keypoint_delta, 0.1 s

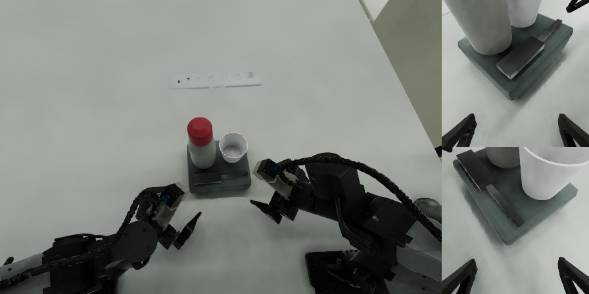R 116 510 138, -61 69 39, 49 -7 87, 93. L -80 516 97, 52 56 65, 76 4 -65, 93. Camera 554, 2 90 43, 100 -2 0

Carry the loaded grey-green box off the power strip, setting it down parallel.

R501499498498499492500501501 L494501500503496505492495506
